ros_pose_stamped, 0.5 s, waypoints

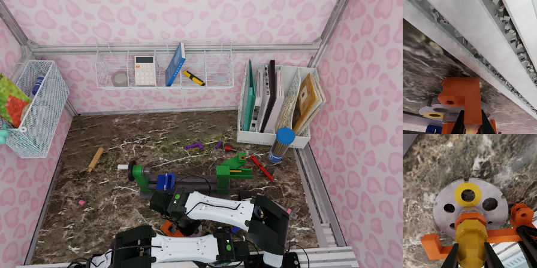R 133 0 82, -1 1 -100, -75 -67 0, 28. L 63 -40 40, 25 29 -92, -76 65 0, 14. Camera -88 -45 979, 57 -3 -82, -5 -100 0
right_pose: {position: {x: 0.1326, y: 0.0003, z: 0.0820}, orientation: {x: -0.913, y: 0.409, z: 0.004, w: 0.001}}
right_gripper: {position: 0.0280}
left_pose: {position: {x: 0.0633, y: -0.0400, z: 0.0397}, orientation: {x: -0.407, y: 0.892, z: 0.083, w: 0.178}}
left_gripper: {position: 0.0142}

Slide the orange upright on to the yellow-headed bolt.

right_pose: {position: {x: 0.1344, y: -0.0025, z: 0.0898}, orientation: {x: -0.907, y: 0.420, z: -0.002, w: 0.000}}
right_gripper: {position: 0.0000}
left_pose: {position: {x: 0.0631, y: -0.0397, z: 0.0396}, orientation: {x: -0.407, y: 0.892, z: 0.084, w: 0.181}}
left_gripper: {position: 0.0000}
